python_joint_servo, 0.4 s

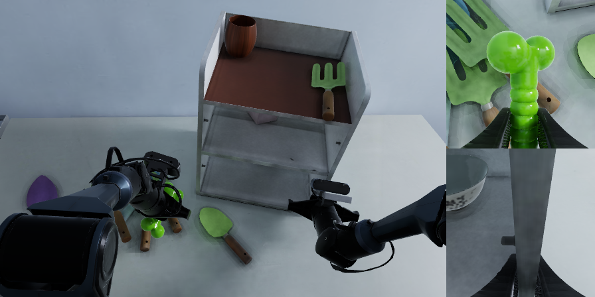R joints 47 114 -39 73 -56 -22, 364 -161 68, 87 -23 -43, -25 -97 1, 11. L joints -8 93 -46 -18 30 32, 328 231 81, 35 -18 -92, -42 -91 1, 22. Camera -111 182 728, 70 -12 -71, -9 -99 8
right.servo_j([0.829, 1.991, -0.677, 1.272, -0.975, -0.375])
right.gripper.move(0.011)
left.servo_j([-0.134, 1.616, -0.811, -0.309, 0.524, 0.564])
left.gripper.move(0.022)

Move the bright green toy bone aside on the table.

right.gripper.move(0.000)
left.servo_j([-0.128, 1.569, -0.847, -0.275, 0.590, 0.538])
left.gripper.move(0.000)
